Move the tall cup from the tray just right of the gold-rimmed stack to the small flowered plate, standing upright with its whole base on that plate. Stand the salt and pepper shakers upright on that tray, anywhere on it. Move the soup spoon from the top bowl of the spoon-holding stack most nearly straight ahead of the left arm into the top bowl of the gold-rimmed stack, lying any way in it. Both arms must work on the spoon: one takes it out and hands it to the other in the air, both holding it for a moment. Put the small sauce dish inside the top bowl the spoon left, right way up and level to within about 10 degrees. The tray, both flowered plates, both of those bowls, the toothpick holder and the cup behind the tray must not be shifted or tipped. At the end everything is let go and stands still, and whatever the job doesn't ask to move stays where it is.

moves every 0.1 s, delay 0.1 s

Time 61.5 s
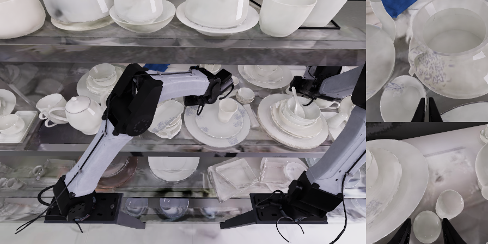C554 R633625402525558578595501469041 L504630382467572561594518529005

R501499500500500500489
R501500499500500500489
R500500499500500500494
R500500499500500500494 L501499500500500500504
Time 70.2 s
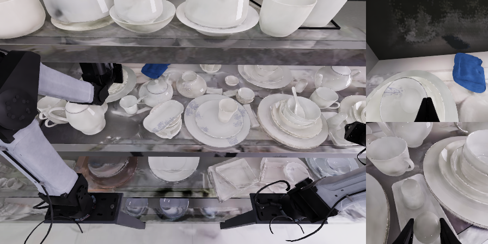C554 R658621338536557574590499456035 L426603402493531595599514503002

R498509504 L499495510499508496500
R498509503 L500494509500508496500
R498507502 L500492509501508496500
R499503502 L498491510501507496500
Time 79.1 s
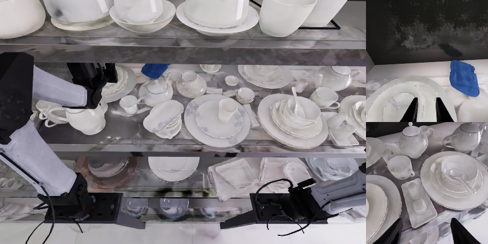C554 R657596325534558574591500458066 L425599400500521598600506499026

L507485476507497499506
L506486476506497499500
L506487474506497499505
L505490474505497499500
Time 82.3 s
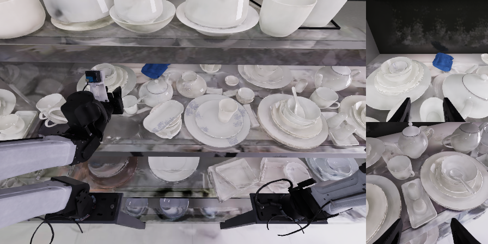C554 R658596325534558574591500458066 L437598362499517598600502501044

hold
hold
hold
hold
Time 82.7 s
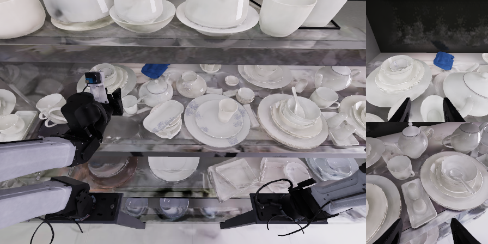C554 R658596325534558574591500458066 L437599361498518598600501501044

hold
hold
hold
hold
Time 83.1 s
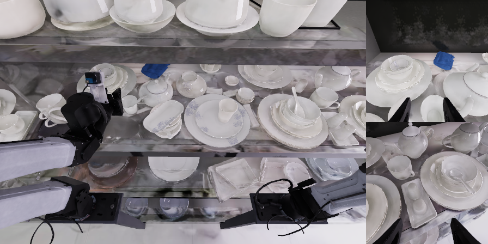C554 R658596325534558574591500458066 L437599361498518598600501501044

hold
hold
hold
hold
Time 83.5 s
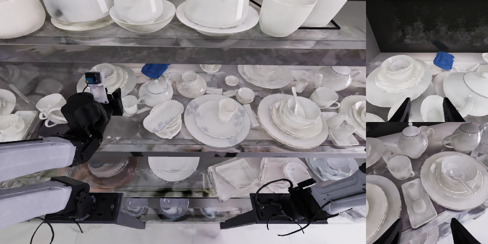C554 R658596325534558574591500458066 L437599361498518598600501501044

hold
hold
hold
hold
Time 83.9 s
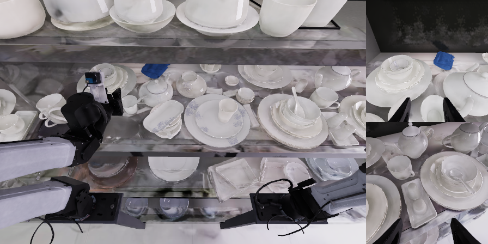C554 R658596325534558574591500458066 L437599361498518598600501501044

done
